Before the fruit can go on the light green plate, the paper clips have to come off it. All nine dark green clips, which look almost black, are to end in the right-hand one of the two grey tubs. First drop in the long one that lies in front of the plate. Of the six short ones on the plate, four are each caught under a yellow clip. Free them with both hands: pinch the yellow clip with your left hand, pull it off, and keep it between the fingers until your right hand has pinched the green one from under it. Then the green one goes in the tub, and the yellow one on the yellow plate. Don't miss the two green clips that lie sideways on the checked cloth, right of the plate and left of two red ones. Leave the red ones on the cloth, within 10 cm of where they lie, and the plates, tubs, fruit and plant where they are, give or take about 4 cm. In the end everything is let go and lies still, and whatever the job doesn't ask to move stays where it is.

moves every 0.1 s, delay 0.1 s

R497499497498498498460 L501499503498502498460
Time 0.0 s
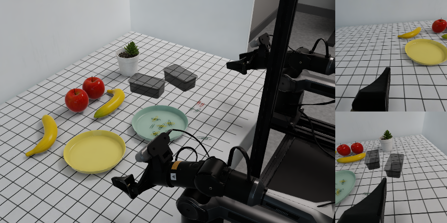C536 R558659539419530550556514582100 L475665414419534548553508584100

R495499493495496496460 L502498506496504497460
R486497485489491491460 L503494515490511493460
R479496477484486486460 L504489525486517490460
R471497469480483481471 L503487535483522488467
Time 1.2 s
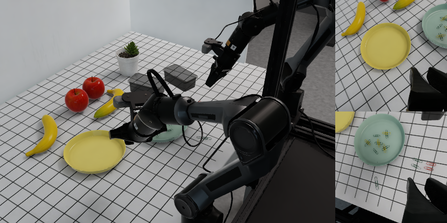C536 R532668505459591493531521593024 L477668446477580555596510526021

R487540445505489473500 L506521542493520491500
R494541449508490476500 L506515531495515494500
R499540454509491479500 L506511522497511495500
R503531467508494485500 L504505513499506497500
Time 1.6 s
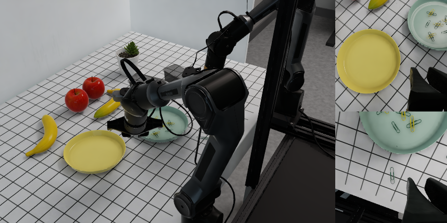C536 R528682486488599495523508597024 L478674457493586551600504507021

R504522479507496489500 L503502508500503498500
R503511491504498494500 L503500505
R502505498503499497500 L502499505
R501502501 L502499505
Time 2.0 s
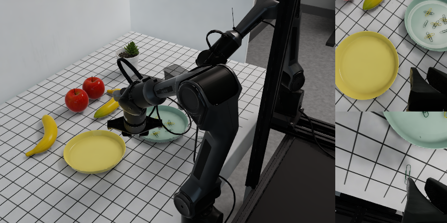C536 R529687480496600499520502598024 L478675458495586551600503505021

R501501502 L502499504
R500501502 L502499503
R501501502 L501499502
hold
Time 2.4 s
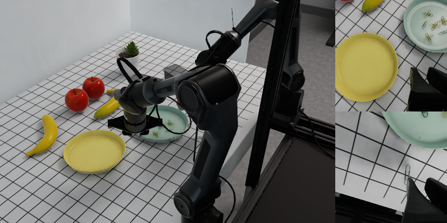C536 R529687481496600500520501598024 L479674459495586551600502505021

hold
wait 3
R501504498
R501508496500499500500
R502514494
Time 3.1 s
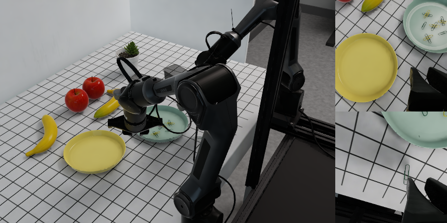C536 R530688481497600501520500598024 L479674459496586551600502505021

R502518494
R502521496
R501523498
R500519499
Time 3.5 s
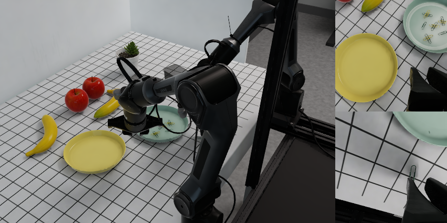C536 R530694479498600501519499598024 L479674459496586551600502505021

R500514499
R500508500
R500504500
R500504500
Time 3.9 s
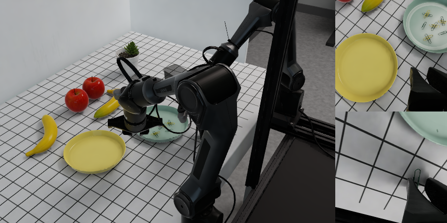C536 R530697479498600501519499598024 L479674459496586551600502505021

R501504500
R501504500
R500504500
R500504500
R500504500
R501504500
R501504500
R500503500
R500503500
R500504500
R500504500499499500476
R500503500499499500476
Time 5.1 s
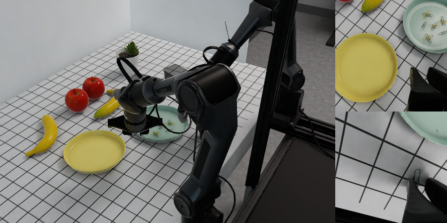C536 R530697479497600501519500598010 L479674459496586551600502505021

R501504500500499500491
R502503500500499500492
R501503500499500500492
R501503500499500500492
R494492496499500502492
R488480493498500503492
R485467506498500505492
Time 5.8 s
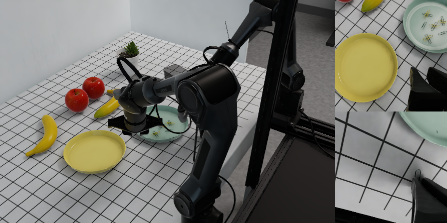C536 R529696478496600500519501598009 L479674459496586551600502505021

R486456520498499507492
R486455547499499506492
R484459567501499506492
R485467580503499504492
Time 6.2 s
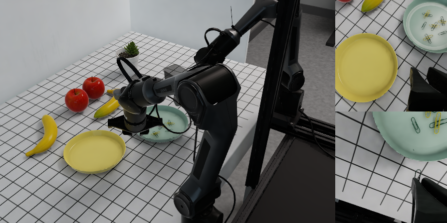C536 R522684490488599498519504598009 L479674459496586551600502505021

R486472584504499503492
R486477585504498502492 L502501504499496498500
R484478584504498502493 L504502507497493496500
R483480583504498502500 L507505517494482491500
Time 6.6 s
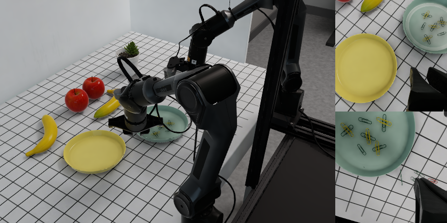C536 R517678519485599503519500598000 L480674460496586551600500507021

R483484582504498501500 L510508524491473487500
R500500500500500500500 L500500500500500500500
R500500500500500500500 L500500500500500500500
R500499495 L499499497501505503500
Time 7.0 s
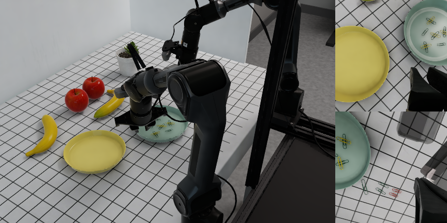C536 R515678530486599505518498598000 L482676465496589545598494520021

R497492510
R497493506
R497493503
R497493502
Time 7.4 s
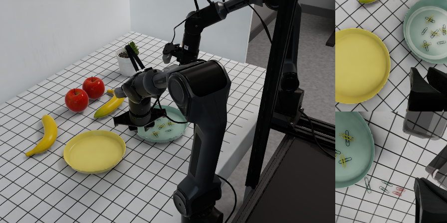C536 R515678532486599505519497598000 L482676465497589545598494519021

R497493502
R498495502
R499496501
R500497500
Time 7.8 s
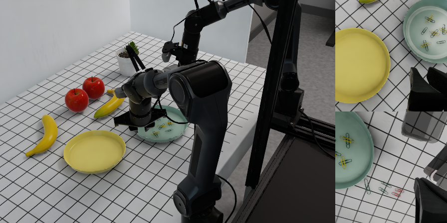C536 R514676533484599506519497598000 L482676464496589546598494519021

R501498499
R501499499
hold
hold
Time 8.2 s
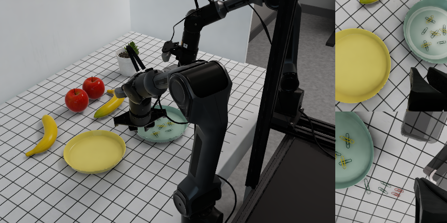C536 R515676533485599506519497598000 L482676464496589546598495519021

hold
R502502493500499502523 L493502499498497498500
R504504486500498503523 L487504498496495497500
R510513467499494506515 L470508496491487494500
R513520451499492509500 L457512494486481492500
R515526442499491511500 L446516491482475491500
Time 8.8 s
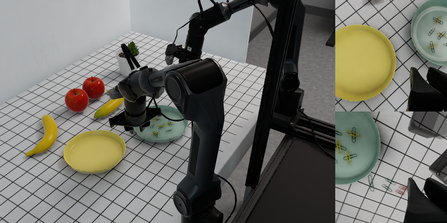C536 R518679525480598504513498599022 L474677464495592539595492531021

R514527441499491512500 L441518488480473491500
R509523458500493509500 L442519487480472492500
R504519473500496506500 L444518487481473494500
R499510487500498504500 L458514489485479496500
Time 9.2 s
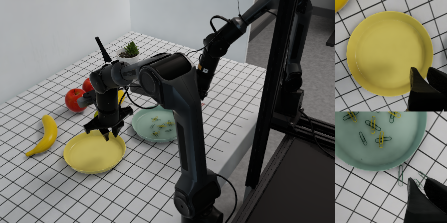C536 R522687509471596501504500600022 L454683462494598517580495560021

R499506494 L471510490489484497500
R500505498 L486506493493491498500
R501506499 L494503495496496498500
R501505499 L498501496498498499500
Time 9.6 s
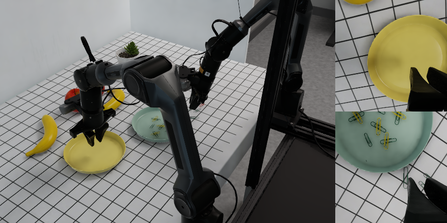C536 R522687508469595501504500600022 L447685461493599508572499570021

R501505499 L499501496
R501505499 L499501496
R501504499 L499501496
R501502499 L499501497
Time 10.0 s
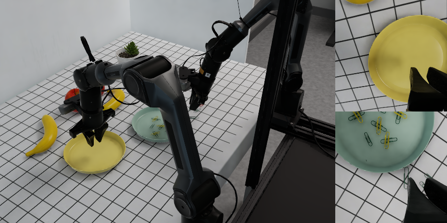C536 R522688508469595501504500600022 L447685461493599508572500570021

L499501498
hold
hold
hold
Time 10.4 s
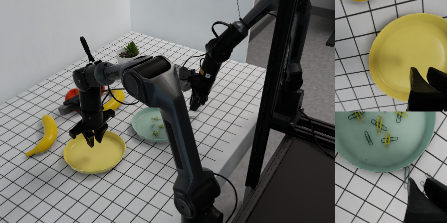C536 R522688508469595501504500600022 L447686460494600507571500570021

hold
R500510497500500492500
R500519494500500485500
R500522495499500486500
R501520496499500491500
R501513497499500496500
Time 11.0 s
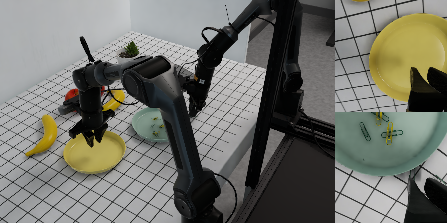C536 R522695506482598501504499600022 L447686460494600507571500570021

R499508498
R497504499
R497503499
R498503499
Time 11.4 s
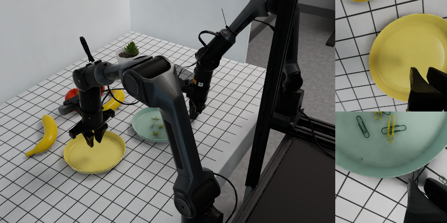C536 R522696506483599501504499600022 L447686460494600507571500570021

R499503499
R499503499
R499503499
R499503499
R500503499
R500503499
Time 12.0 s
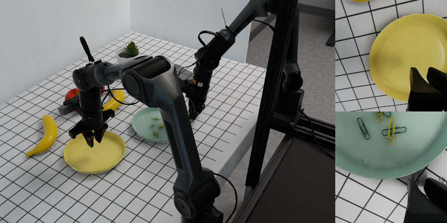C536 R522696506483598501503499600022 L447686460494600507571500570021

R501503499
R501503500
R501503500
R501503500
R501503499500500499477
R501503499500500499477
R503503500500501498491
R503503500500501498492
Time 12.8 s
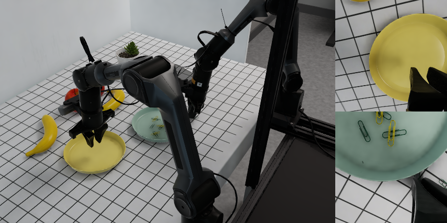C536 R521696506482598501503499600009 L447686460494600507571500570021

R503503500500501499492
R503503500
R502496500
R501490500500500501492
R499475499499500503492
R498460499499500505492
R497443505499501507492
R496434512500501509492
R493439536501503507492 L506500504500498499500
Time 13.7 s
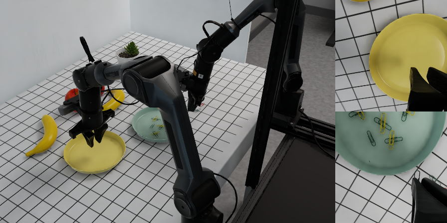C536 R520684507477597500503501600009 L447686460494600507571500570021

R491448558502504504492 L511499508500496499500
R489463575503505501492 L525498517500490499500
R489472581504505499492 L539497527501485499500
R489485581503505497492 L552497536501480499500
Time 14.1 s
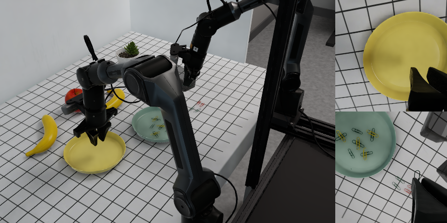C536 R515672529474597505510498599009 L453686465494600506565499576021

R489494580502505495492 L560496539501476499500
R491504571501504493492 L563497540501474498500
R493510564500504493492 L563497541501473498500
R498521544499503492492 L560498541501474499500
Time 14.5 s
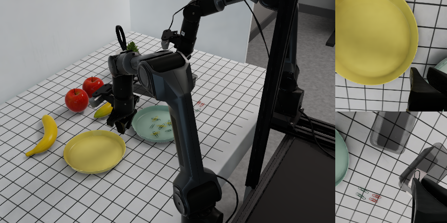C536 R511675555482598507516496599009 L473685478493600505543498590021

R501529529498502491492 L559501539500474499500
R503529513497501492492 L550505533500478499500
R503525506498500493492 L542507527499481499500
R503513503499500496492 L527509517498487499500
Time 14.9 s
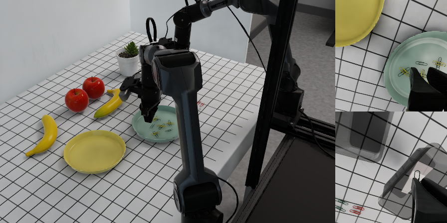C536 R512688560493600503518498598009 L490686491493600504519498598021

R500504503 L516510509498492499500
R498496504 L508506502498496500500
R498493504 L504503500
R498491504 L503500500
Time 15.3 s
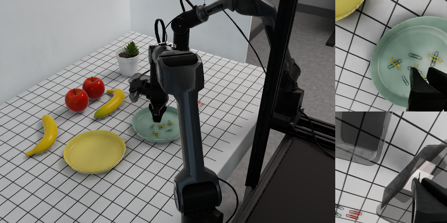C536 R512692560495600502518499598009 L494689493493600501512500599021

R499491504 L503499500
R499491503 L503500500
R499491503 L503500500
R499491503 L502500500
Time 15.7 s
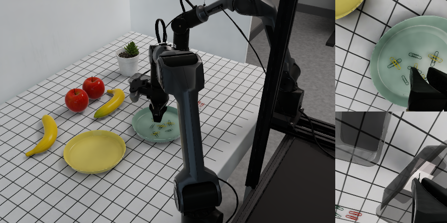C536 R512692560495600502518499598009 L494689493493600501512500599021

R499491503
R499492502
R500494502
R501498500
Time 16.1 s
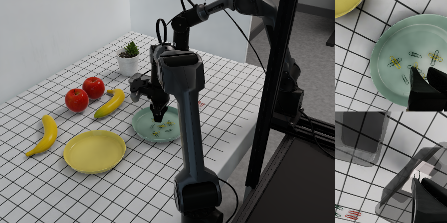C536 R512690561493600503517498598009 L494689493493600501512500599021

hold
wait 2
R501496500500500500514 L501508501500501499500
R501493500500500500513 L503516501
R501484499501498501509 L502520501501502499500
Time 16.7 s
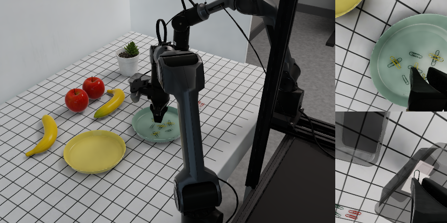C536 R512689561493600503517498598020 L494690493493600500512501599021

R500476498501496502500 L502522501
R498472491502483501500 L502517501
R496471485503471499500 L502512501
R495479479502463497500 L501507501
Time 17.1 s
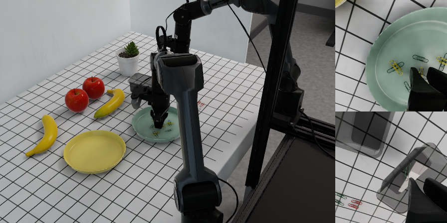C536 R512680560491599505504496600020 L495695493493600500513501599021

R495486477502461495500 L501505500
R496496480501466495500 L502504500
R496501483500471495500 L501504500
R497505489500481496500 L501504500
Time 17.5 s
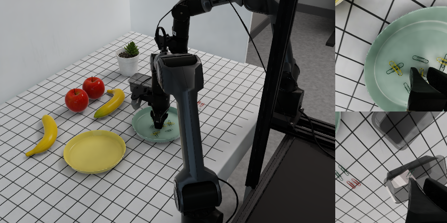C536 R510677554494600503465495594020 L495695493493600501513500599021

R498509493499489497500 L502504500
R499509496499495497500 L501504500
R500509497499497498500 L501503499
R500507497 L501503499
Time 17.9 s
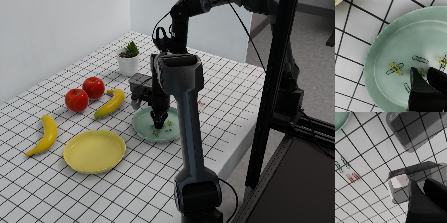C536 R510677553495600502458496591020 L495696493493600501514500599021

R500507497 L501503500
R500507497 L501503500
R500507497 L501503499
R501506497 L500502500
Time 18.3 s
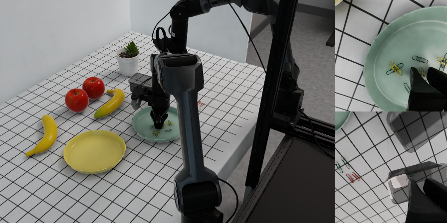C536 R510677553495600502457496590020 L495696493493600502514499599021

R501504498 L501502500
R500503499 L500502499
R500502499 L500502500
L501502500
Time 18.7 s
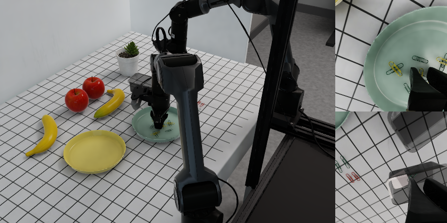C536 R510678553496600502457497590020 L495696493493600502514499599021

L501502499
L500502499
L500502500499500500480
L501502500499500500479
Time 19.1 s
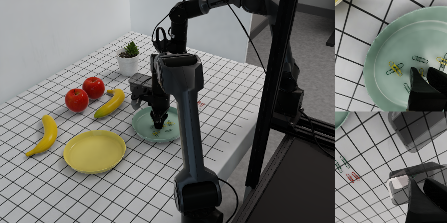C536 R510679553496600502457497590020 L495696493493600502514499599008

L501502500499500500493
L500502499499500500494
L500502500500500500494
L501502500500500500494
L499491507501500500494
L497480515503500501494
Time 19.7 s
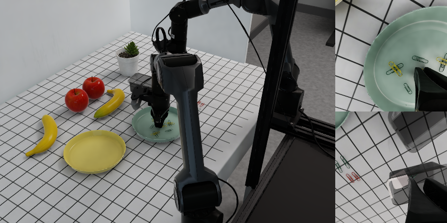C536 R510679553496600502457497590020 L495696493493600502514499599007

L489468507505500501494
L481456495507500502494
R499501492500498500500 L461455476506500502494
R497502483500496500500 L443458463505500503494
